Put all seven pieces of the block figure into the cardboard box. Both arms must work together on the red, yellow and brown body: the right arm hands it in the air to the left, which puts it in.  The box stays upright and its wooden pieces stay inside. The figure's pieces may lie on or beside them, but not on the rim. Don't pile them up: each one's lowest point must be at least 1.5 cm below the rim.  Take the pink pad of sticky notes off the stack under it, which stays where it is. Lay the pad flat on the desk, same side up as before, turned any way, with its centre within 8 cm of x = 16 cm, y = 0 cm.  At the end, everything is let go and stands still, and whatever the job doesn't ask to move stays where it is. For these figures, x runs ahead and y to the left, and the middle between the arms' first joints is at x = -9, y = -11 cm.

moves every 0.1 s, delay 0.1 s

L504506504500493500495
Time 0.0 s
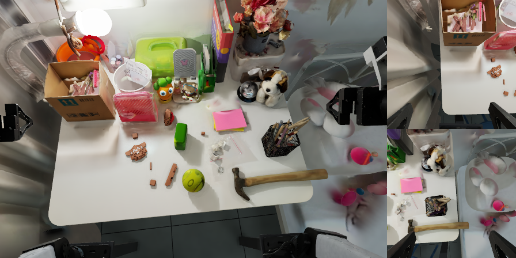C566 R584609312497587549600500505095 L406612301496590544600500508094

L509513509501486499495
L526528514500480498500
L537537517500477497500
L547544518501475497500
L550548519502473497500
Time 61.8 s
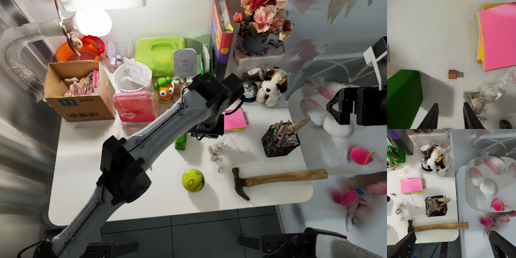C566 R584609312497587549600500505095 L510672320497600503600503493032

L501499502
hold
hold
hold
hold
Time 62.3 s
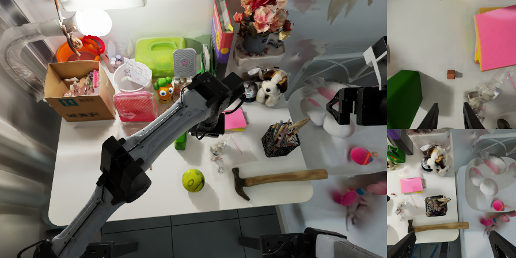C566 R584609312497587549600500505095 L511671321498600504600503493032

hold
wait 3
L502508505501501499500
L503516510
L503522513
L502525513
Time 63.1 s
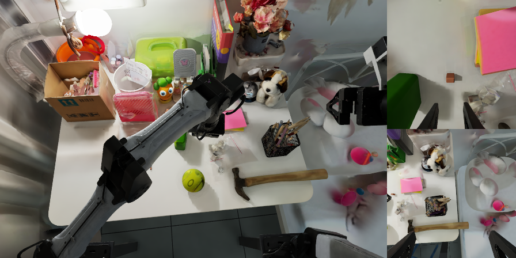C566 R584609312497587549600500505095 L511674321497600504600503493032

L501520513
L500513514501501499500
L498510513
L498511511
L495507505
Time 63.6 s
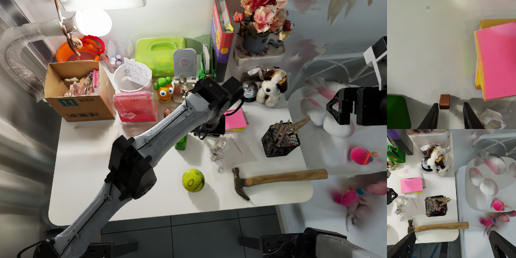C566 R584609312497587549600500505095 L513681325498600505600503493032

L496502503
L497498503
L497498503
L497498503
L497498503
L497498503
L497498503
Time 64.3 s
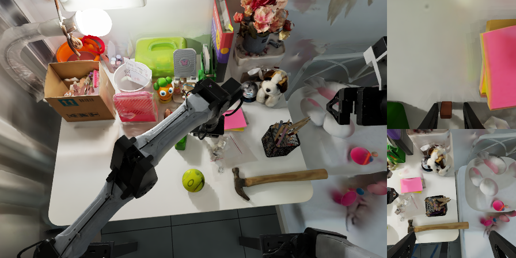C566 R584609312497587549600500505095 L512682326497600504600503492032

L498498501
hold
hold
hold
hold
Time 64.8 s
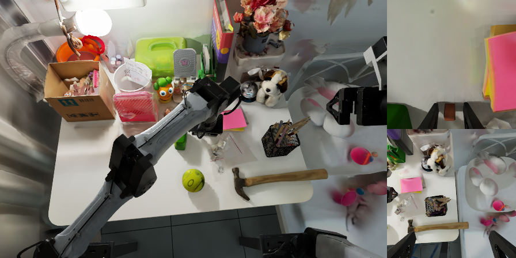C566 R584609312497587549600500505095 L511682326497600504600503492032

hold
hold
hold
hold
hold
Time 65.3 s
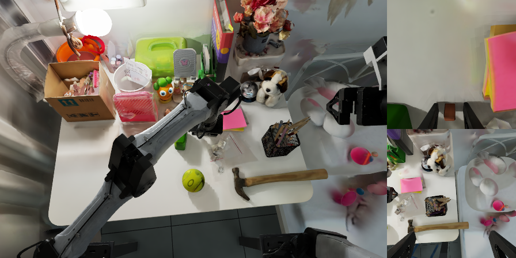C566 R584609312497587549600500505095 L511682326497600504600503492032

hold
L500499499500499500468
L500499500500499500468
L500499500500499500487
L500498500500499500490
L501498500500499500490
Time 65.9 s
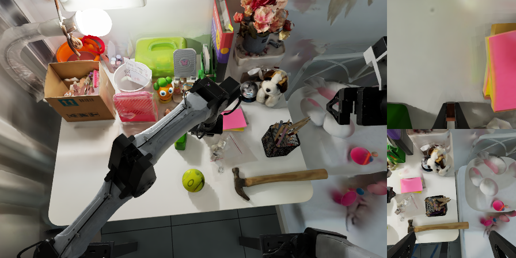C566 R584609312497587549600500505095 L511683326497600504600503492010

L501498502501500499490
L501491497501499500490
L499487490
L501465492505499498490
L501448493509501497490
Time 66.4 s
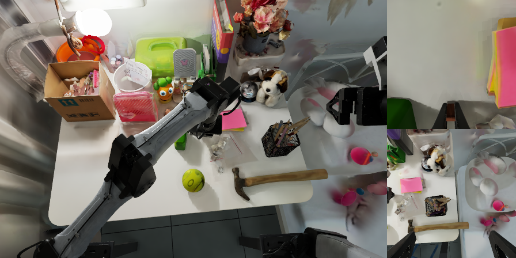C566 R584609312497587549600500505095 L510682324495600502600505493010

L494430509520502493490
L487421527529503490490
L468424539534502491490
L459428551539502490490
L447439557540501492490
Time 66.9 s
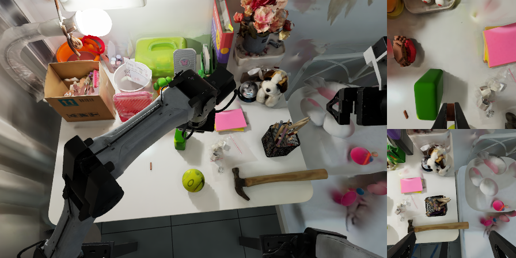C566 R584609312497587549600500505095 L501658324498597523600504492010

L442444558540501493490
L442447557542502493490
L442447556543502493490
L440447552545502494490
L438445551548502494490
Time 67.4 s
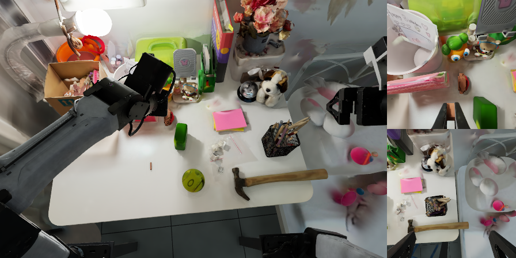C566 R584609312497587549600500505095 L471644337501581559600502495010

L436446546549501496490
L434445544550500497490
L437444545548500498490
L438443545547501498490
L445448544543501499490
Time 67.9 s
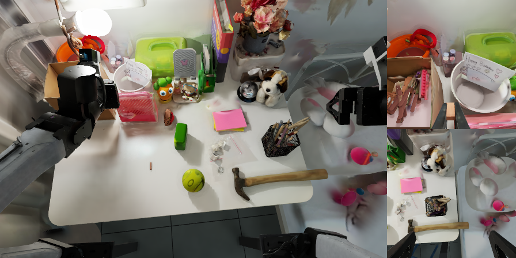C566 R584609312497587549600500505095 L438639349495549587600502505010

L450455542538501500490
L464479535527502501490
L473501527517502502490
L489500516512503502490
L499492509511504501490
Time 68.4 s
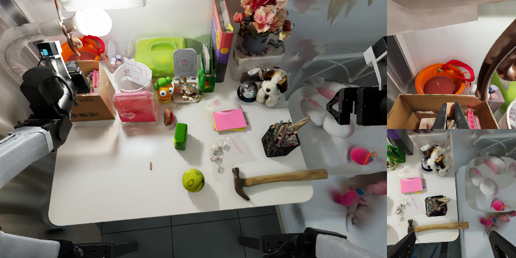C566 R584609312497587549600500505095 L416637361488525596599500513010

L505483505511505501490
L505481505510504501490
L504485504508504501490
L503487503507503501490
L502489503506503501490
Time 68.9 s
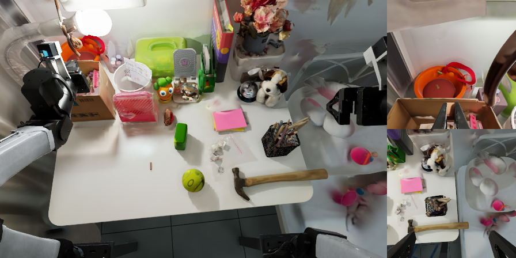C566 R584609312497587549600500505095 L416636362490521597599499510010

L501492502505502501490
L500495501503501501490
hold
hold
hold
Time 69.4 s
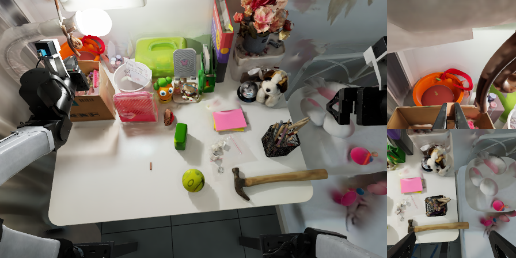C566 R584609312497587549600500505095 L417633363492516598600500508010

L500503500
L499502500
hold
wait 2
L500518498490500499490
L501534496480500499490
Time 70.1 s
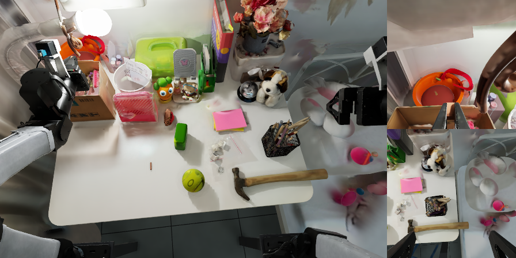C566 R584609312497587549600500505095 L417634363492517598600500508010

L502543495473500498490
L502541495471500498490
L502534494471500497490
L503533492470500497490
L503532489470500497490
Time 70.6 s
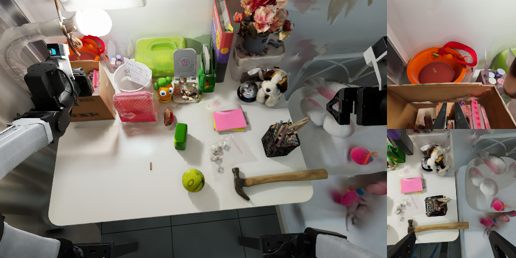C566 R584609312497587549600500505095 L417646362492544590600502508010

L502532487469500496490
L502530485469500496490
L501527484470499496490
L501523485473499497490
L501519486476499497490
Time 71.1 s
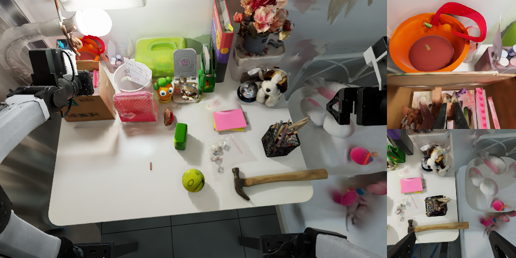C566 R584609312497587549600500505095 L417654360494570571600502507010

L500513491482499498490
L500506496488499498490
L500502496493499498490
L500499496496499499490
L500498496497499499514
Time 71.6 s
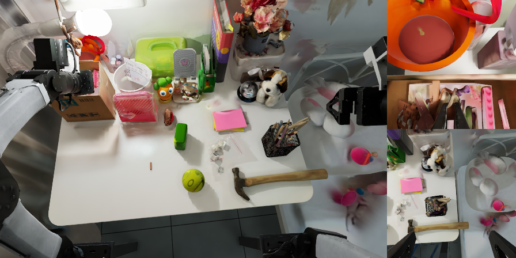C566 R584609312497587549600500505095 L417658359495581559600501506010

L500497498498499499511
L500497499498499499508
L500496499
L500496500
hold
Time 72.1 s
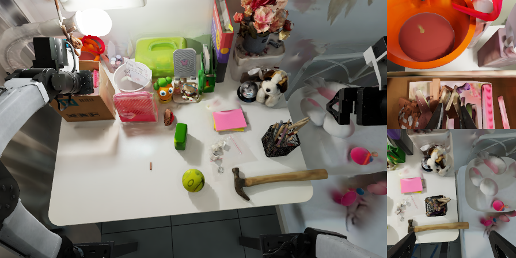C566 R584609312497587549600500505095 L417658359495582558600501506021

hold
hold
hold
hold
hold
